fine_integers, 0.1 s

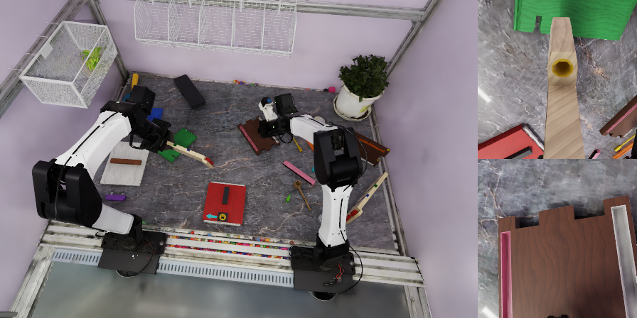R 470 -78 43, 37 49 -79, 48 -83 -29, 0. L 296 227 153, 24 -33 -92, 89 -30 34, 12. Camera -160 -30 888, 50 3 -87, 10 -100 2
47035,-7798,4255,-25660,-5716,-6825,0,29594,22698,15271,22470,15465,156,1196

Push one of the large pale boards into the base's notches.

47024,-7617,3645,-25411,-5705,-6777,0,34242,20163,18333,22807,11833,1791,0
